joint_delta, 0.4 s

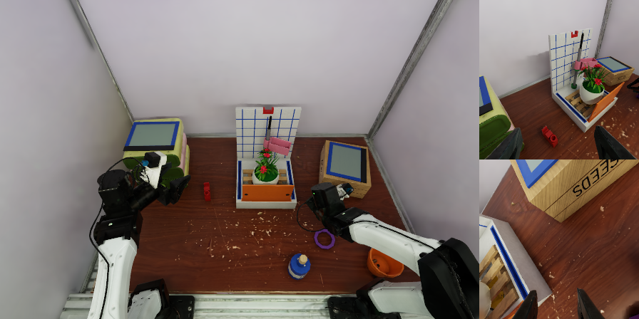R joints 27 77 36 -7 24 69, 327 -213 95, 69 -9 -72, -59 -64 -49, 37. L joints 14 50 43 -9 48 12, 304 248 307, 79 -58 -21, -59 -81 0, 72. Camera -117 54 883, 63 2 -78, 1 -100 -1

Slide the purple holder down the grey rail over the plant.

R536488494329598519499
